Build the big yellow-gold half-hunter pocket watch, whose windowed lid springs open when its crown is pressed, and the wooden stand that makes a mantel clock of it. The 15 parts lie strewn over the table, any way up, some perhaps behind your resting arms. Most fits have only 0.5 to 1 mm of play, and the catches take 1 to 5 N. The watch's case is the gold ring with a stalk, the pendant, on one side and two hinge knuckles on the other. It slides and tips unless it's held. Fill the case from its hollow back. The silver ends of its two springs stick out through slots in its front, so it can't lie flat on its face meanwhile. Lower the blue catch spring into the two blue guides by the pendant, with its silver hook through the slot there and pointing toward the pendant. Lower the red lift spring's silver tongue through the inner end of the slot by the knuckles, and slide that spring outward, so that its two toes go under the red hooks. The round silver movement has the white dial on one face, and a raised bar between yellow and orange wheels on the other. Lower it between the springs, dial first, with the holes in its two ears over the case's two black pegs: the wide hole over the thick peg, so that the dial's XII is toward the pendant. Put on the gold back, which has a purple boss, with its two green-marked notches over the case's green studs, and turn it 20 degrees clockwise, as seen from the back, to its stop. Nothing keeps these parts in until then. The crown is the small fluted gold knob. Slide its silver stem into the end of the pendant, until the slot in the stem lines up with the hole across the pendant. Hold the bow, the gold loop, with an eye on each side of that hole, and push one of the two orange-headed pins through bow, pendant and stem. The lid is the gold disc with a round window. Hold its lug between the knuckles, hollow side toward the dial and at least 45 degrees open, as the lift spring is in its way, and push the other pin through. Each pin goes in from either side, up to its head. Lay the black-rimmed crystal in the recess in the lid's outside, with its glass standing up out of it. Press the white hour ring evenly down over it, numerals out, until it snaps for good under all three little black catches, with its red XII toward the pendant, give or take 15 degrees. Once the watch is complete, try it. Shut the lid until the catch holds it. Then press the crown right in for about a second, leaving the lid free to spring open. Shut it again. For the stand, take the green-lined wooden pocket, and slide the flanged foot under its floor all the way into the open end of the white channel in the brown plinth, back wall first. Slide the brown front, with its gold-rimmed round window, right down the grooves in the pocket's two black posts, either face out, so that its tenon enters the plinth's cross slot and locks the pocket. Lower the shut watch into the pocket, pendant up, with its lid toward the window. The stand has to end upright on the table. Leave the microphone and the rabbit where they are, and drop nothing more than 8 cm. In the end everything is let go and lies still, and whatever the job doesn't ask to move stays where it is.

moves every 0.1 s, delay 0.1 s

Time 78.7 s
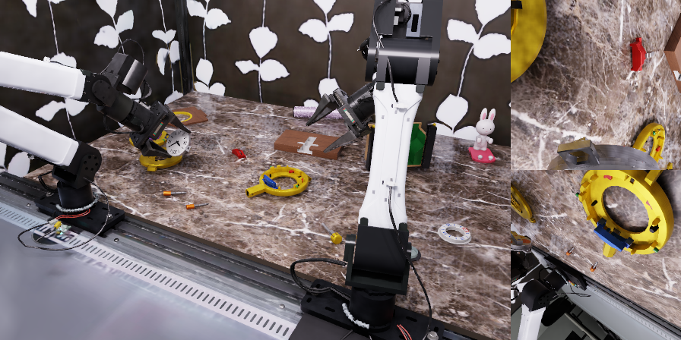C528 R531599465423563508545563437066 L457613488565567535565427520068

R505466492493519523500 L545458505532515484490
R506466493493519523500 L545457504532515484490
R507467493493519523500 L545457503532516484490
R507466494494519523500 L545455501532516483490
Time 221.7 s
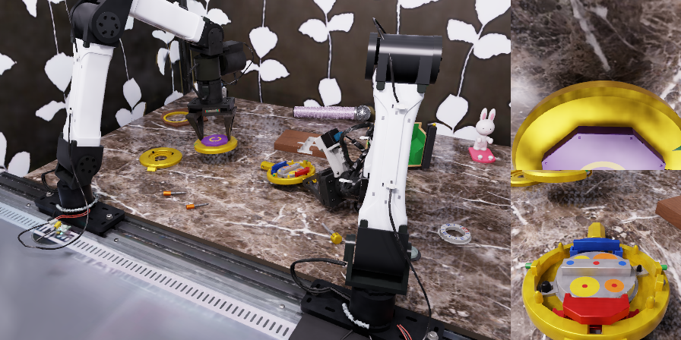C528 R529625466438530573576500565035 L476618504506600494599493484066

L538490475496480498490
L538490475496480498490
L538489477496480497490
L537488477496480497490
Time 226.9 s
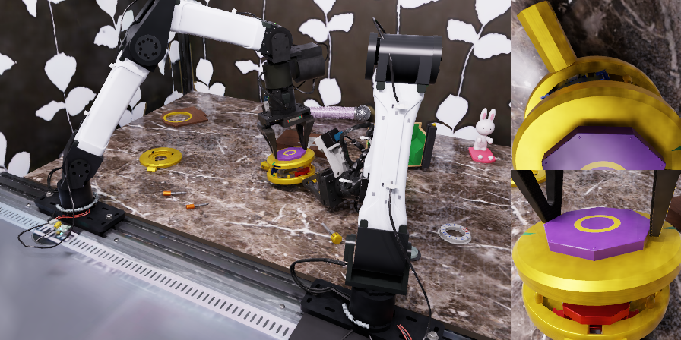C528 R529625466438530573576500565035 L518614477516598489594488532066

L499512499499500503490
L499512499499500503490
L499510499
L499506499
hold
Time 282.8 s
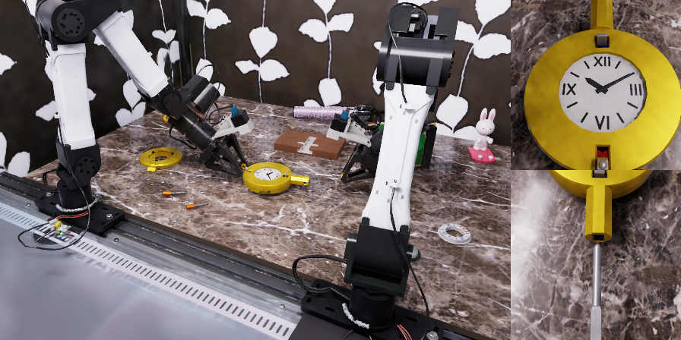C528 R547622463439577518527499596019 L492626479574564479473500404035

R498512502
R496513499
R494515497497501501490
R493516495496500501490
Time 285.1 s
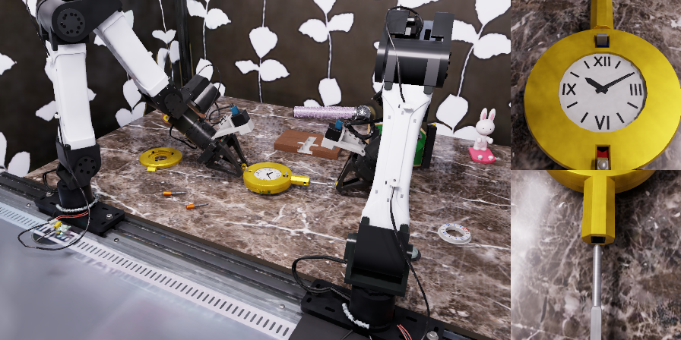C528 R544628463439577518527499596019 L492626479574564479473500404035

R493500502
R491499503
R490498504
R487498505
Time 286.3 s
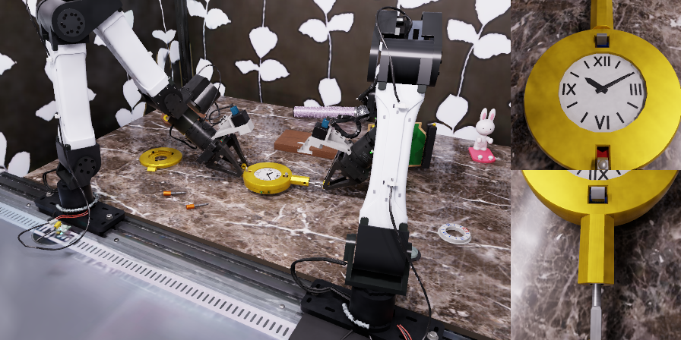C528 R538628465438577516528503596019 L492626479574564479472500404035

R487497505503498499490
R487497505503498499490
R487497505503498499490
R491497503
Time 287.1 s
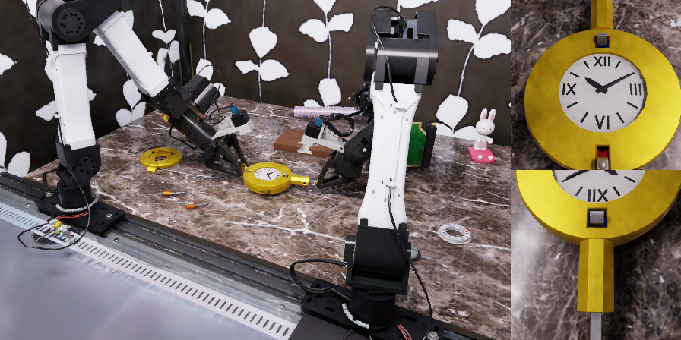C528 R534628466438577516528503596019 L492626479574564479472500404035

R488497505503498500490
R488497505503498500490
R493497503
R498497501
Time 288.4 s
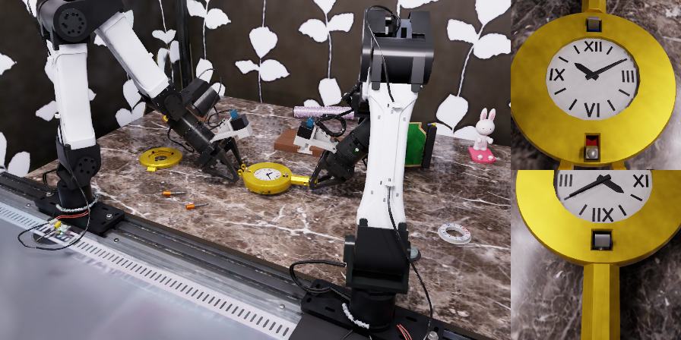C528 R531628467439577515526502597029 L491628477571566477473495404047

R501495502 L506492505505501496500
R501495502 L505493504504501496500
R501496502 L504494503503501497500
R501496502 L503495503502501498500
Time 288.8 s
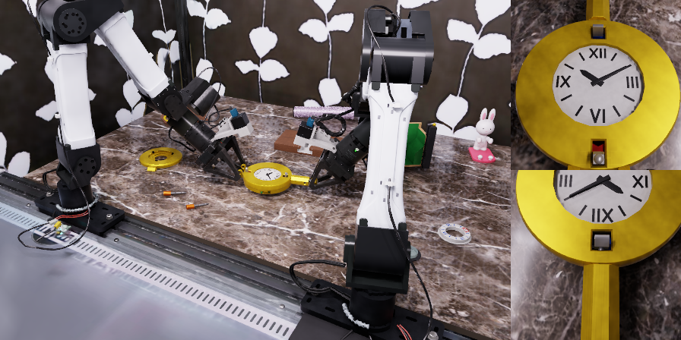C528 R531628467439577516526501597029 L492627478573565478473497404047

R501497501 L502496502
R501498501 L501496501
R501498501 L501496501
L501497501
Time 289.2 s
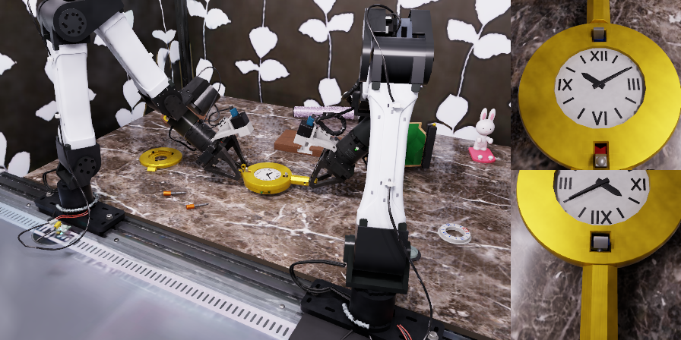C528 R531628467439577516526501597029 L492627478573564478472499404047

L501497500
L501498500
hold
hold
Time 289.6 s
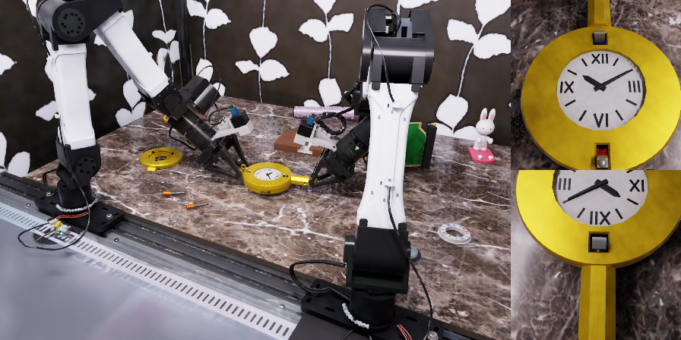C528 R531627467439577516526500597029 L492626478574564478472500404047

hold
hold
hold
R503496500501501500500 L498496500501499499500
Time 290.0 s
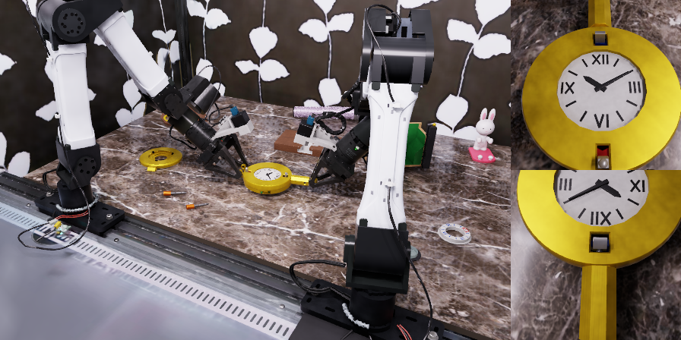C528 R531627467439577516526500597029 L492626478574564478472499404047

R506493500502502500500 L496493501502498498500
R508488499503503500500 L492489502503497497500
R510485498504504500500 L488490501502497497500
R511483495504504499500 L484490502503496497500
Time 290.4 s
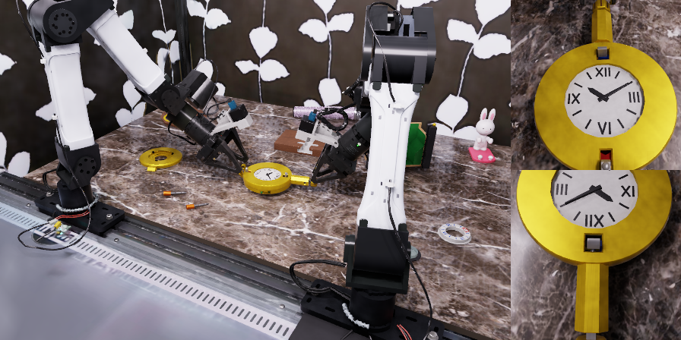C528 R532624468439577520527497596029 L492622479576562481473504404047

R510484492504504499500 L482489503503495496500
R506492491502503500500 L486494501502496498500
R503501492 L490501499
R501508493497501501500 L494507498
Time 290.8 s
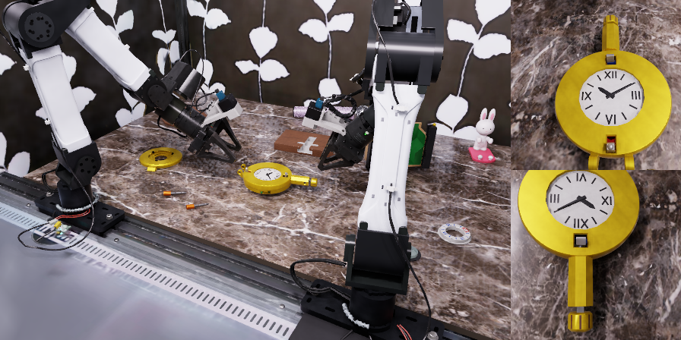C528 R535616468441576527530489595029 L489616480580558487477510403047

R500511494496501501500 L494511498497499502500
R500510494496501501500 L494510498498499502500
R500510494497501501500 L494510498498499502500
R500510494497501501500 L496509499
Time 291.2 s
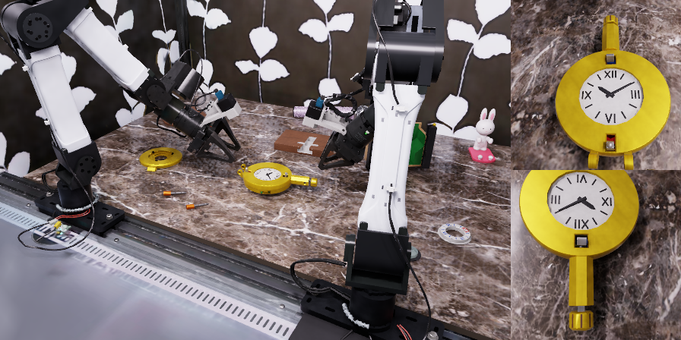C528 R535616468441576527530489595029 L488616480580558487477510403047

R501508497 L498505500
R501504501 L500503501
R501503502 L500502501
R500503502
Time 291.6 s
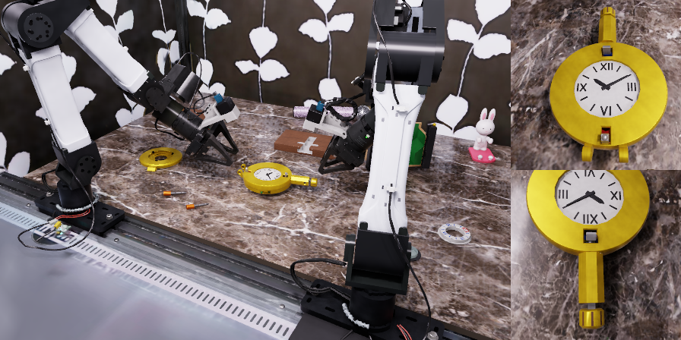C528 R535618466441576526531491595029 L487618480580559486477509403047

R500503501
R500502501
hold
hold
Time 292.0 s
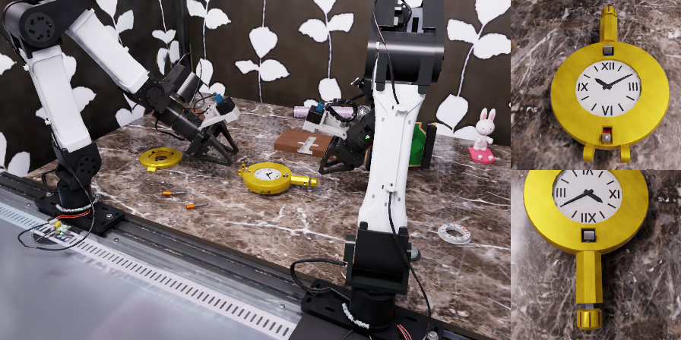C528 R535618467441576526531491595029 L487618480580559487477509403047

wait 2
R507503496495504497492
R514506492491509493492
R524507488487513490500
R530506484485516487500
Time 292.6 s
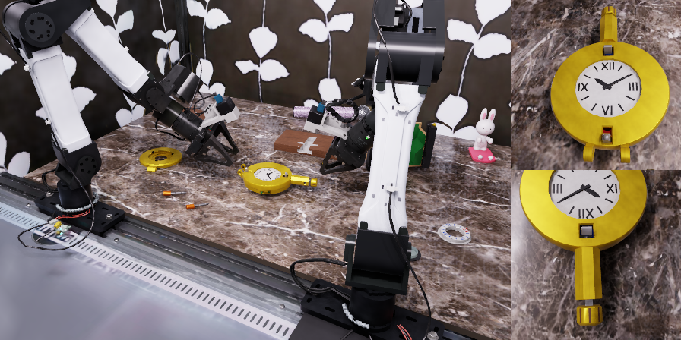C528 R537619466443578526534494594021 L487618480580559487477509403047

R534504481484517485500
R535501480485517484500
R535497480485517484500
R536494481486517483500
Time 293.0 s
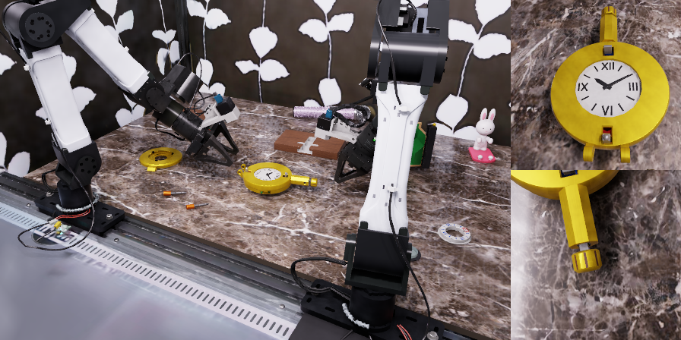C528 R545623462454586521549504587021 L487618480580559487477509403047

R537493481486518483500
R537491483487517482500
R538489485488517482500
R538488485488517482500
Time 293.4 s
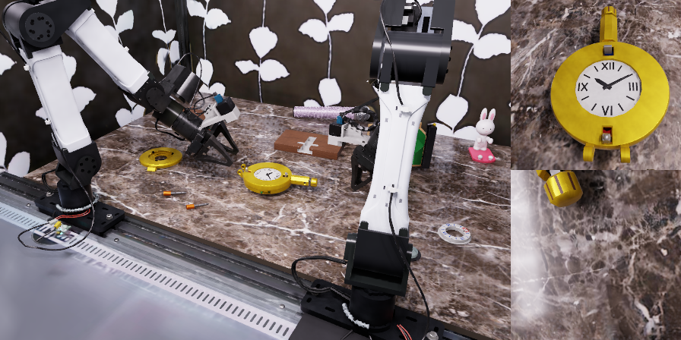C528 R554624457468594514563510577021 L487618480580559487477509403047

R537488485488517482500
R535489485489515484500
R529490487490512486500
R526491489491510488500
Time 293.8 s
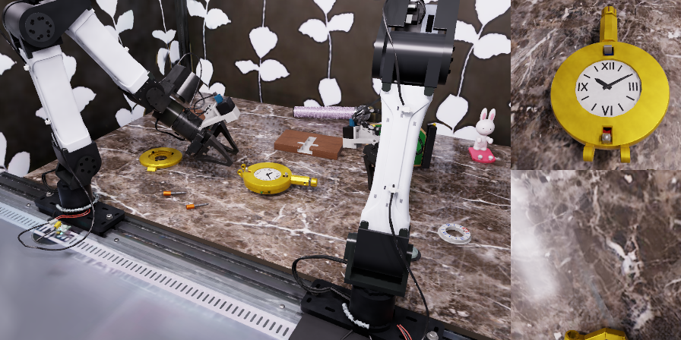C528 R563624453481598507575510565021 L487618480580559487477509403047

R522492491492508489500
R520494492493507490500
R518497492493506491500
R518497492494506492500
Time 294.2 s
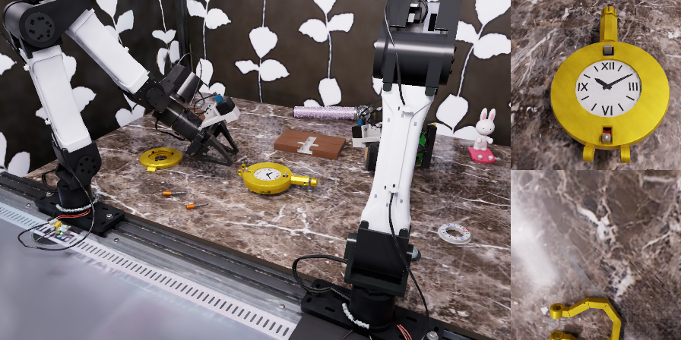C528 R567622452488599503581508558021 L487618480580559487477509403047

R518497494494505492500
R517496494494505493500
R514496496495503493500
R510496496496502495500
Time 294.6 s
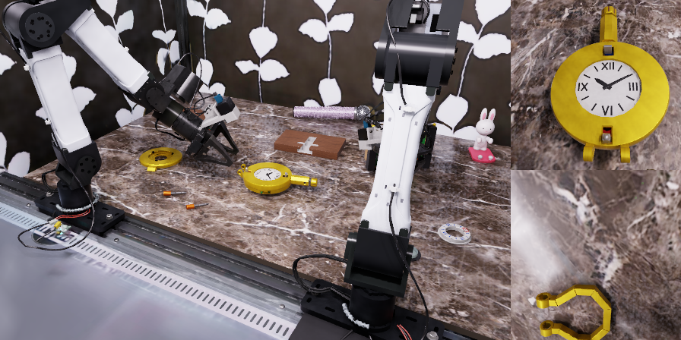C528 R570623451491600500584507553021 L487618480580559487477509403047

R508495496497501495500
R508495496498500495500
R508495497498500495500
R508495497498500496500
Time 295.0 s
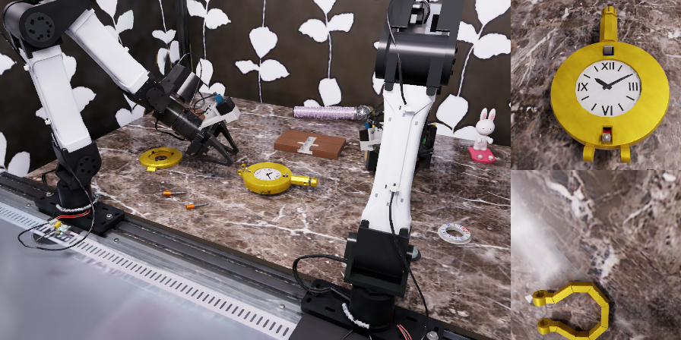C528 R571623450493600499585507552021 L487618480580559487477509403047

R506495498498500496500
R504496499
R502498498
hold
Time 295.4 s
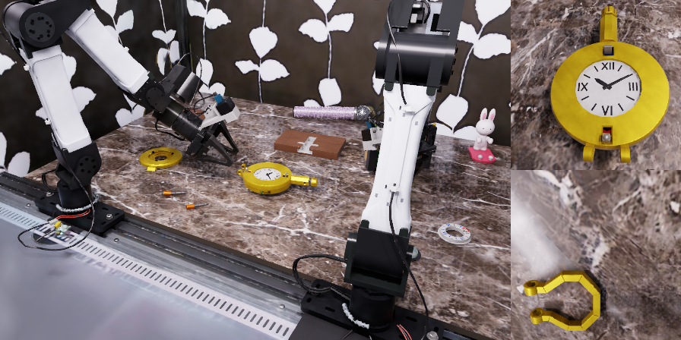C528 R573622450496600497585505552021 L487618480580559487477509403047

hold
hold
R499499501
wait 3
R500504506503500500500
R501509510505499499500
R500515509504499499500
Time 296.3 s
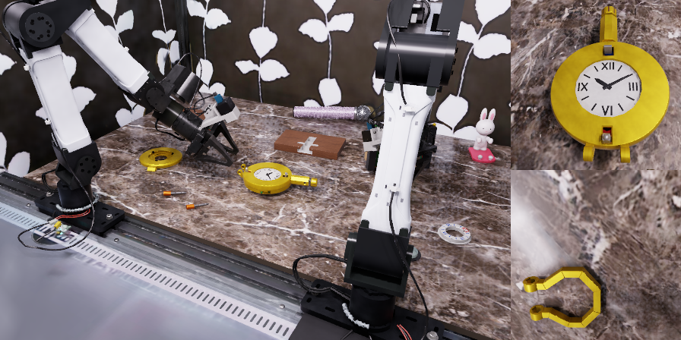C528 R573622450497600497585504552021 L487618480580559487477509403047

R498520504
R496522499500499501500
R496522497
R496520498498499502500
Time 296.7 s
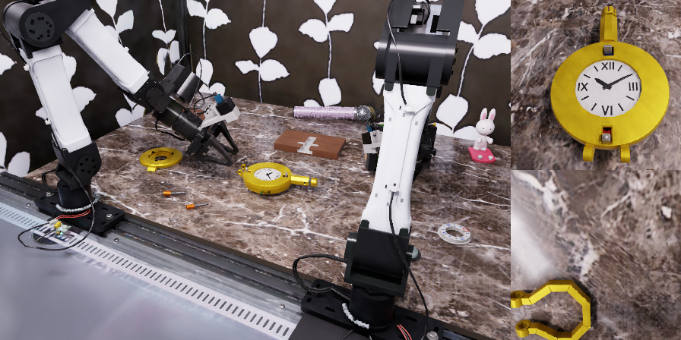C528 R574624451498600500585502552021 L487618480580559487477509403047

R495520498498499502500
R495520497498499502500
R495520496498499502500
R495518496498499502500
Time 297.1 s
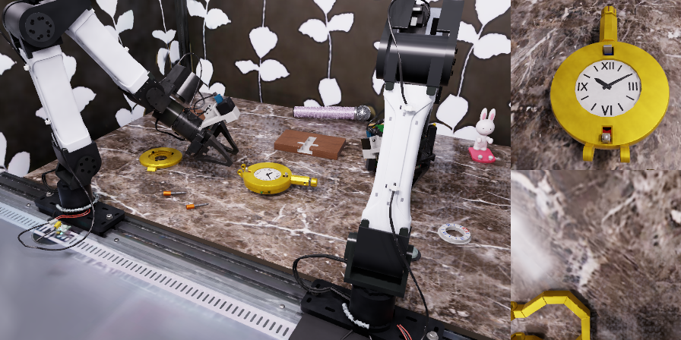C528 R574627451498600499585502552021 L487618480580559487477508403047

R495515497
R495513497
R495511497
R495511496
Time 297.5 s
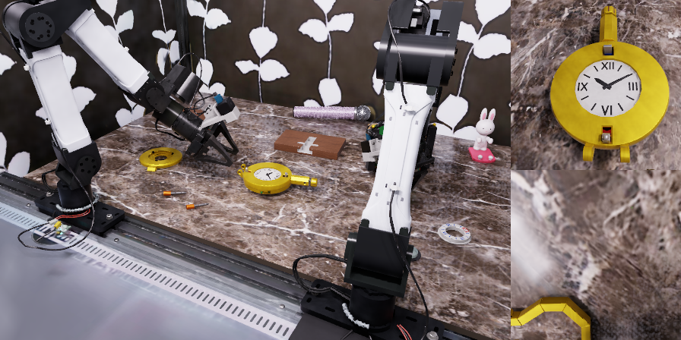C528 R574629451498600499585502552021 L487618480580559487477508403047

R495511496
R495510497
R496506499
R497502501
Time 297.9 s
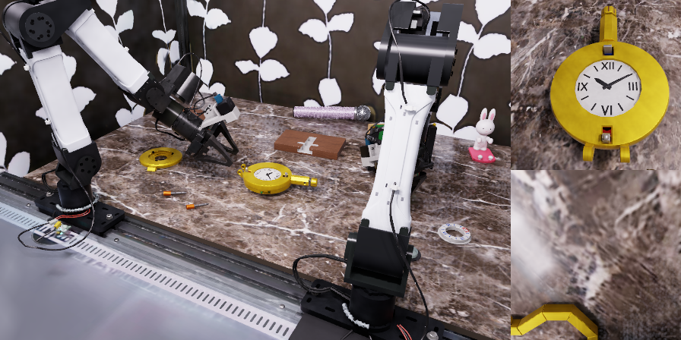C528 R573631449497600497585504552021 L487618480580559487477508403047

R498500502
R498500501
hold
hold
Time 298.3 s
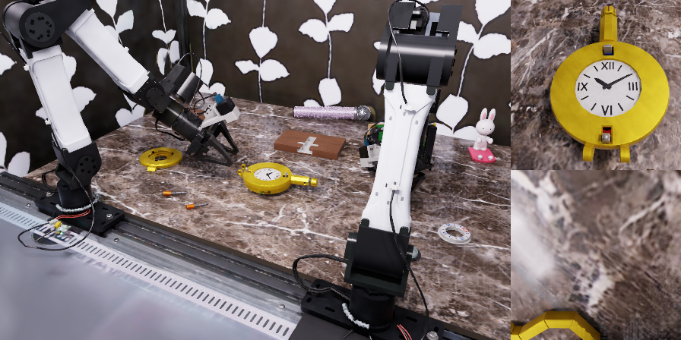C528 R573632450496600498585504552021 L487618480580559487477508403047

R500499499499500500480
R500499499499500500480
R500499499499500500494
hold
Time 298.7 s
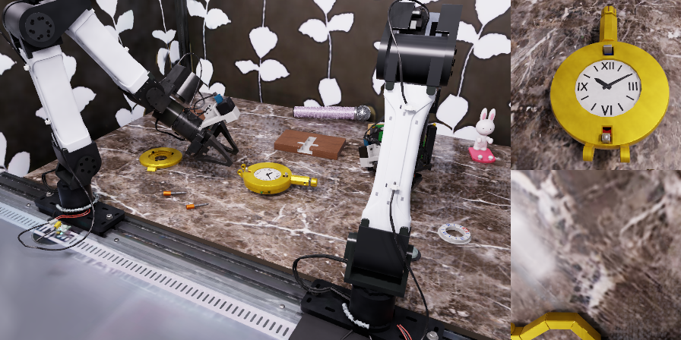C528 R572632450496600498585504552005 L487618480580559487477508403047

hold
hold
hold
hold
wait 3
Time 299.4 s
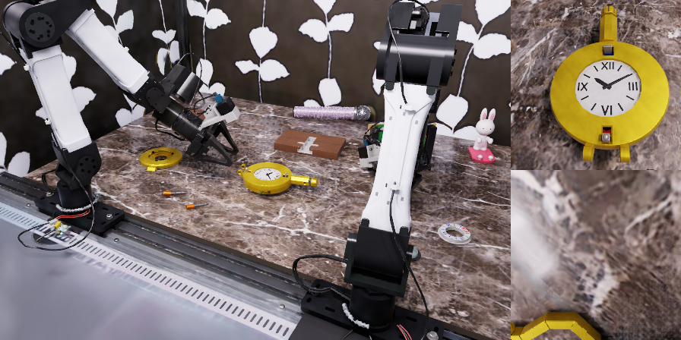C528 R572632450496600497585505552005 L487618480580559487477508403047

hold
R501500501
R501500502
R501500502
R501500502
R501500502
R501500501
R501500501
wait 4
R501500501
hold
hold
R501497501502500499496 L497502499498496503476
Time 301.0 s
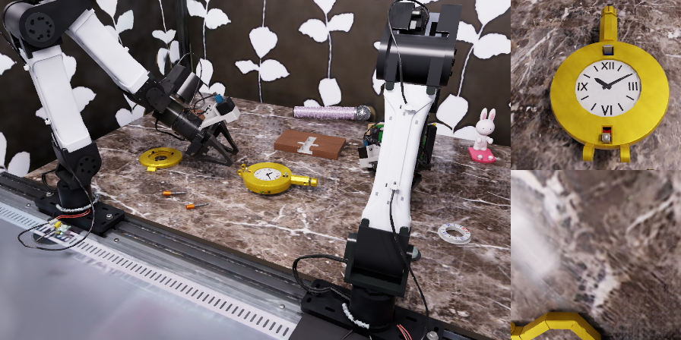C528 R572632449496600496585506552005 L487618480580559487477508403047

R501494501 L494505499497492506476
R501492501503500499496 L490508499497489509487
R501489501504500498496 L489507500497487510500
R501480501507500497496 L483506491498484512500
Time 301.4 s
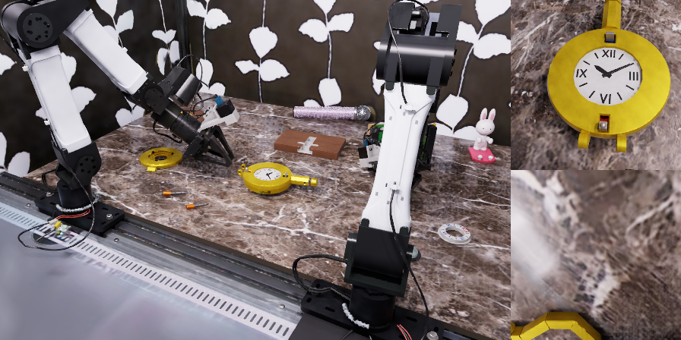C528 R572632450496600497585505552005 L485620479577563489483503401024

R501470501509500496496 L477506483497481514500
R490471503508507499496 L471506478497478515500
R479478506505514502496 L469507480497476517500
R469488507502519505496 L468508483497474517500
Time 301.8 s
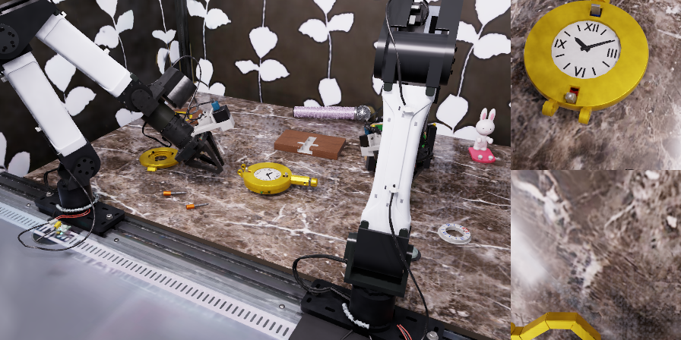C528 R572625452499600505586498551005 L479621472571571496496499400024

R465491508500523508496 L466510484497472518500
R465489509500525509496 L465510485498471518500
R467488511500527510497 L464509486499471517500
R467488512499527510496 L464507487499471516500
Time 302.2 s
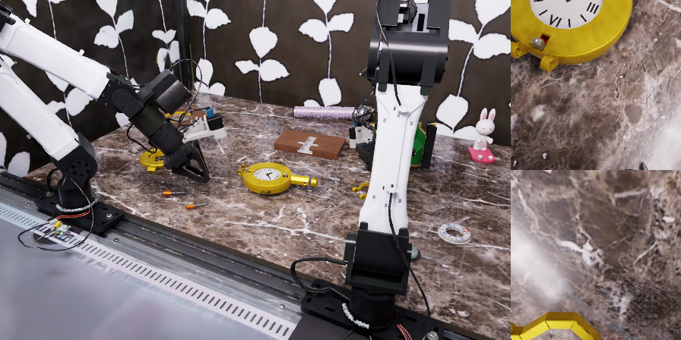C528 R562624455497600506594501534005 L472622462559580505515496401024

R466490511498527511496 L465504488499471515500
R465492510496527511496 L468501488500471514500
R465494508495527511496 L473496488500472512500
R475495504496521509496 L483492497502477507500
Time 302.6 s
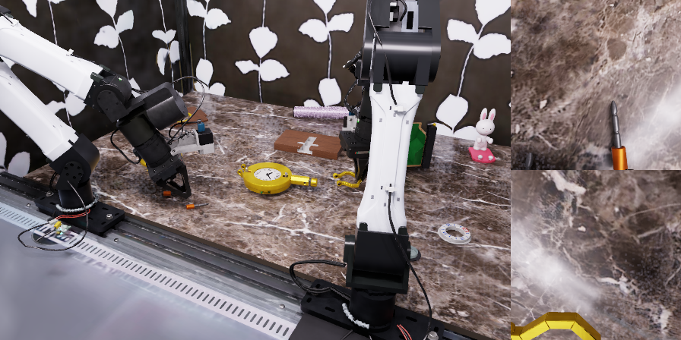C528 R553621460492599507599507512005 L462625453543590511533495406024

R477495504496519508496 L492491499503485503500
R480495504496518508496 L499491500504493500500
R479494506496517507496 L505489496505500499500
R483496504497512506496 L507489498505501498500
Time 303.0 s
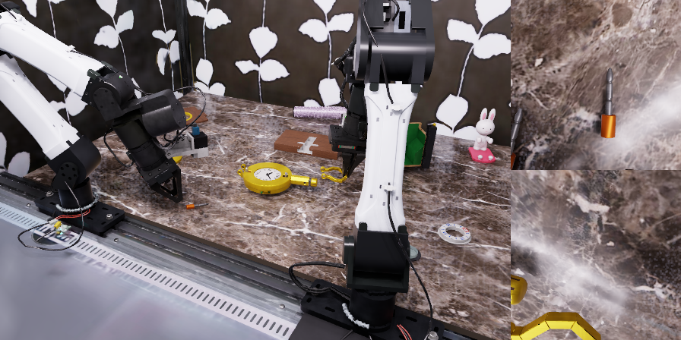C528 R547620462488599507599513494005 L458624449536592514543497410024

R485496502497511506496 L507489502505499497500
R487497501497510505496 L505490506505498497500
R487496502497509505496 L505490506504498497500
R487496503497508505496 L505490506504498497500
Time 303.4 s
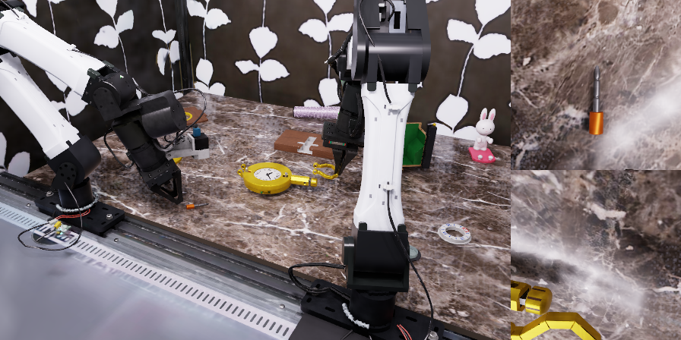C528 R543619464485599506598515484005 L459624447536592513542497409024

R487496502497508505496 L505490506504499497500
R488497502497508505496 L505491505504499497500
R489497500497507505496 L503494504503499498500
R492497500497505504496 L501497502
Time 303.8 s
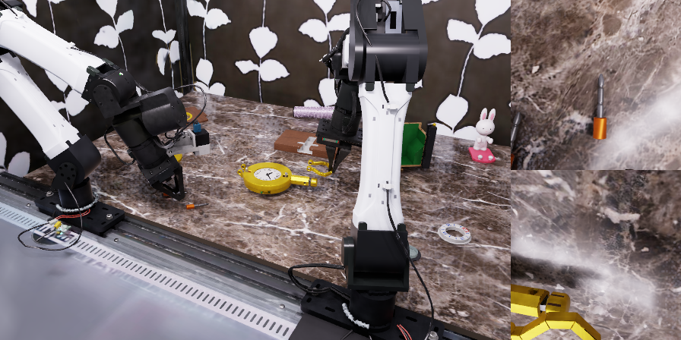C528 R540619465484598506596517477005 L460622448537591516543499410024

R494498499498504503496
R496498499499502503496
R496498498499501503496
R496498498
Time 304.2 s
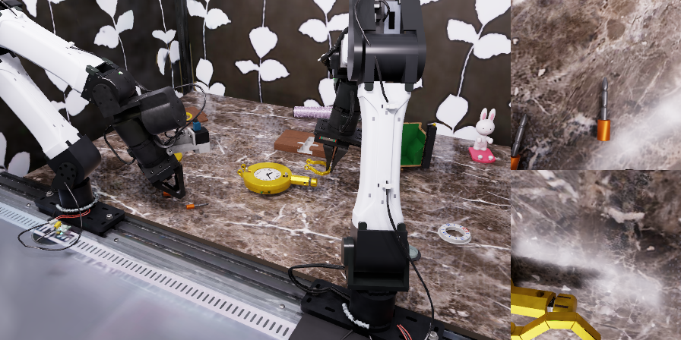C528 R539619466483598505595518474005 L460622449538591518543500410024

R497498498
R497498499
R498499499
hold
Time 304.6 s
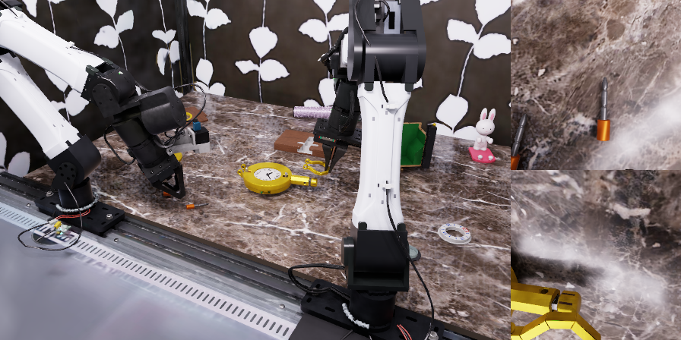C528 R538619465481598505595520474005 L460622449538591518543500410024

hold
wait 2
L507501499499501498500
L513502498498502495500
L513508500499502496500
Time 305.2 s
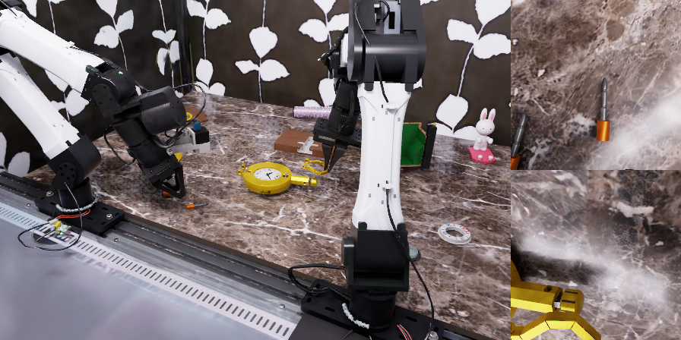C528 R538618465480598505594520474005 L460621449539591518543499410024

L510514502499501499500
L504519503
L500521502
L499519501
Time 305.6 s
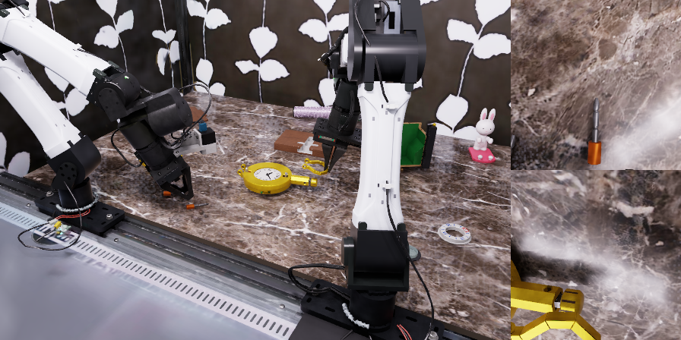C528 R538618465480598505594520474005 L464623449541590518544498410024

L500518501
L499514501
L498515501
L496515501500501502500
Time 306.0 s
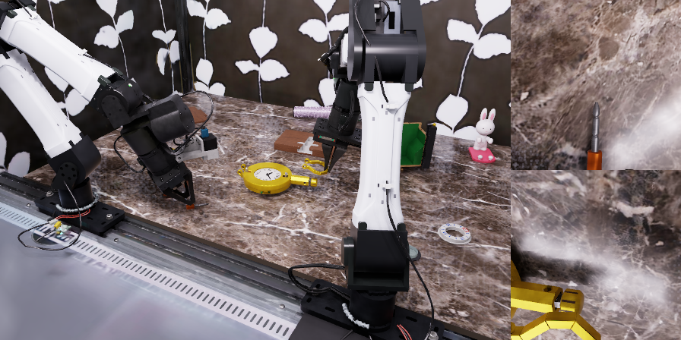C528 R538618465480598505594520474005 L465626450541589517543498410024

L494517502500501503500
L493518502500501504500
L494515502500501503500
L495512501500501503500
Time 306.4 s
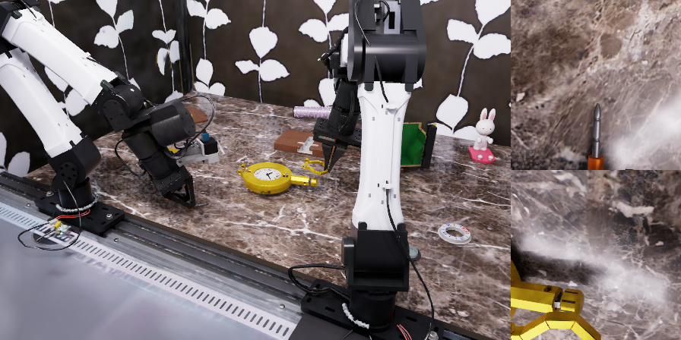C528 R538618465480598505594520474005 L465628450540590518544498410024

L495509501
L495509501
L495509501
L494509501
